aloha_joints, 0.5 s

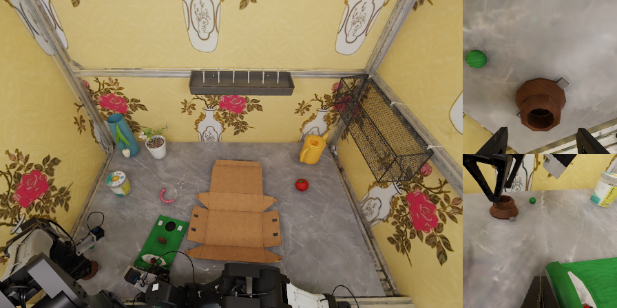R joints 85 134 73 43 25 -2, 123 274 45, 50 82 -30, 87 -47 17, 0. L joints 48 79 47 -58 0 83, 138 462 55, -1 0 -100, -56 -83 0, 61. Camera -68 -16 845, 66 -2 -75, -2 -100 1
[0.839, 1.376, 0.815, -1.006, -0.005, 1.443, 0.69, 1.478, 2.346, 1.271, 0.744, 0.441, -0.029, 0.00]

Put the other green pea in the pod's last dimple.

[0.672, 1.578, 1.012, -0.996, -0.007, 1.440, 0.48, 1.478, 2.346, 1.271, 0.744, 0.441, -0.029, 0.00]
